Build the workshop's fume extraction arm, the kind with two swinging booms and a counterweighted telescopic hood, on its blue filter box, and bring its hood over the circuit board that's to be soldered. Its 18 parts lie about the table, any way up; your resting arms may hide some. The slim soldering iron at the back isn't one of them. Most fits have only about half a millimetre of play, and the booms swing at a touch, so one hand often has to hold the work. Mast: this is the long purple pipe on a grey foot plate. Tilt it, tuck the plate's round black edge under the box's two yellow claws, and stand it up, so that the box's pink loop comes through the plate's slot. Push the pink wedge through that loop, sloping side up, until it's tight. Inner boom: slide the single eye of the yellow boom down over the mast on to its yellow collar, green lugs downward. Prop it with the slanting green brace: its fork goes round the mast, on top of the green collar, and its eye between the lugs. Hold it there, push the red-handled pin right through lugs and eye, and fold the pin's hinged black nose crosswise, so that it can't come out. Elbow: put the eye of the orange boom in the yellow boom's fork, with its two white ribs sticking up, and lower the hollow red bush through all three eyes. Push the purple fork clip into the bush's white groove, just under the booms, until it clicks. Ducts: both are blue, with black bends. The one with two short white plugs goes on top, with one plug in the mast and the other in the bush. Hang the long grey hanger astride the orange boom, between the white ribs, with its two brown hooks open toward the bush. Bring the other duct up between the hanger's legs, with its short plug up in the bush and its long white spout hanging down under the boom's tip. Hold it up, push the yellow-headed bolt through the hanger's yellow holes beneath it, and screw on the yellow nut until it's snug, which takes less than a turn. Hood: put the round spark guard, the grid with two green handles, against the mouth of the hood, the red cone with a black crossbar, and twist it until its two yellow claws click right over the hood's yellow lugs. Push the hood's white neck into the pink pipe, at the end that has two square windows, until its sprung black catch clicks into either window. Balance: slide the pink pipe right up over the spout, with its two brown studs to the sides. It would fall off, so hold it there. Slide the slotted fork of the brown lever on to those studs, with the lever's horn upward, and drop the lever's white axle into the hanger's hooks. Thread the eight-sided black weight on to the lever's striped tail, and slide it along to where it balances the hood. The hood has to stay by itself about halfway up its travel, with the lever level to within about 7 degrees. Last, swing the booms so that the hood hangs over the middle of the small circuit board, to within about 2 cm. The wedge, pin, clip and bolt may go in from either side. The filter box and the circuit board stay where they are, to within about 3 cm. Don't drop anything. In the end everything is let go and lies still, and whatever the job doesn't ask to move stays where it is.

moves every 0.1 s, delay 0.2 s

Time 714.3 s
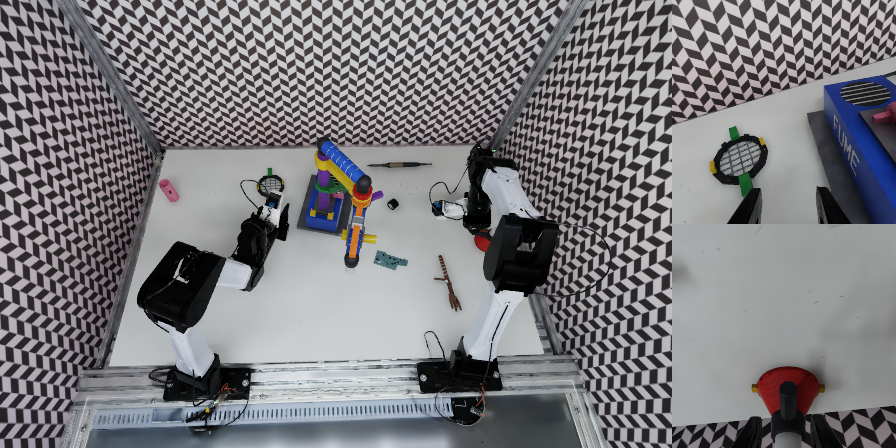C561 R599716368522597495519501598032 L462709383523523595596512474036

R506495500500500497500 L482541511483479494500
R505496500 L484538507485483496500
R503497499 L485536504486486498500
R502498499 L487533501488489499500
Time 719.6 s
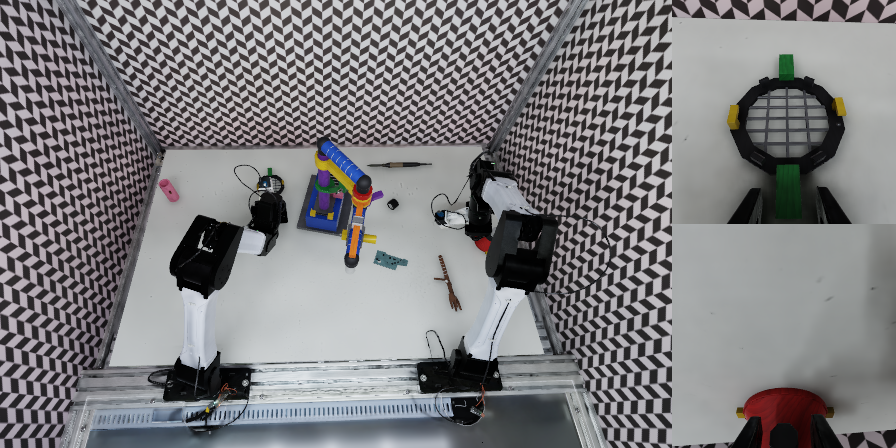C561 R604726367525597495519500598032 L450733400490551586599499512036

R500499500500500500487 L500501499500500500487
R500499500500500500487 L500501499500500500488
R500499500500500500487 L500501499500500500488
L500501499500500500488
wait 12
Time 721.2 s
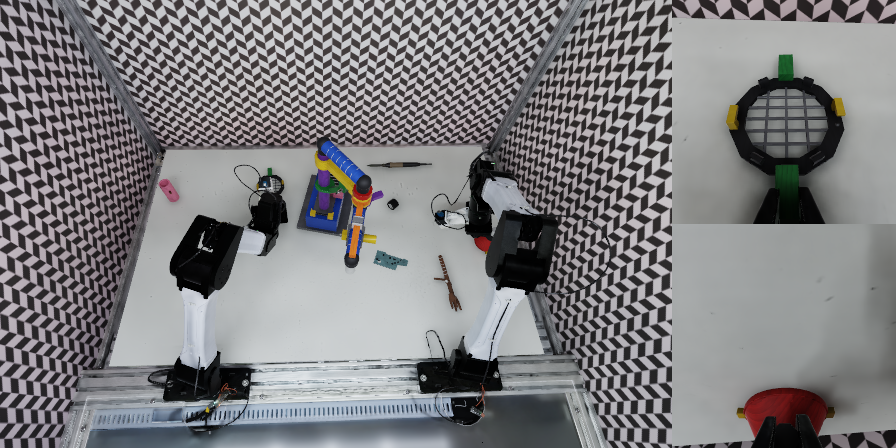C561 R604726367525597495519500598014 L450733400490551586599499512014

R500492500 L499494499
R500486500 L499487499
R494476495500504501490 L497478489501500498490
R488468491501508502490 L495469479502501496490
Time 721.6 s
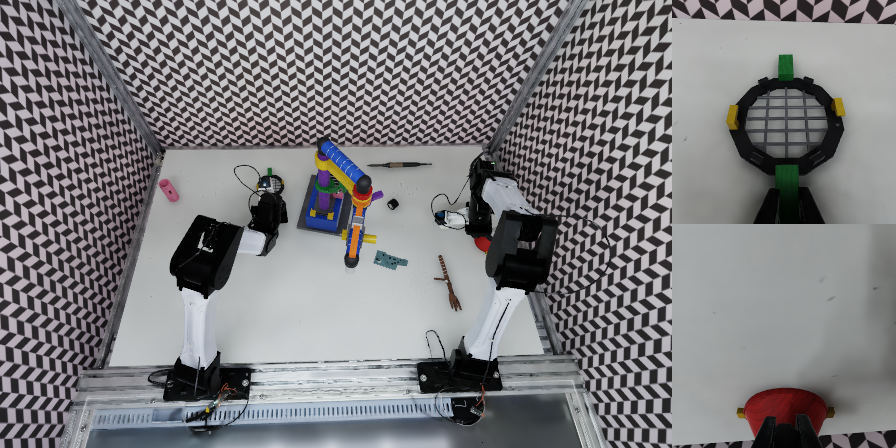C561 R604726367525597495519501598014 L450733400490550586599499512014

R483466485501512503490 L496463468504501494490
R480465483502515504490 L500457467508502492490
R478467483502517504490 L503453469511502490490
R481475487502514503490 L506456482511501491490
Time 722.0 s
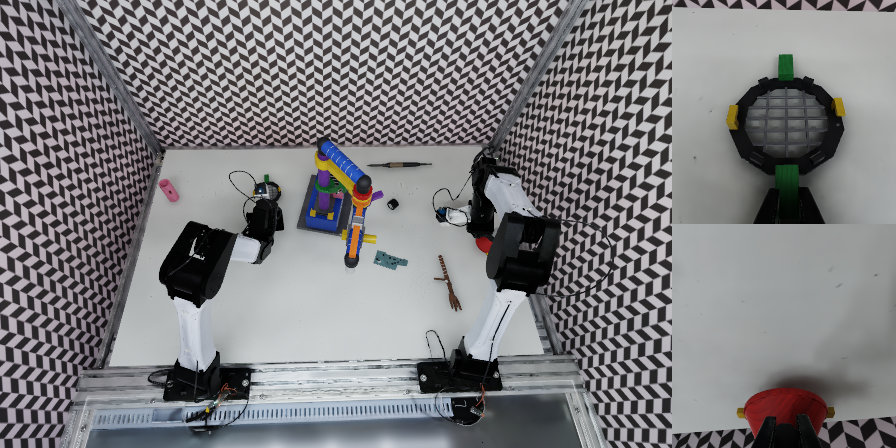C561 R603720364522597491525503597014 L448731391491553584599499511014

R481478487502514503490 L511455482512501490490
R480479487502515503490 L513456479513501489490
R478477485502517504490 L512457469512501489490
R481480488502514503490 L509461480511500490490
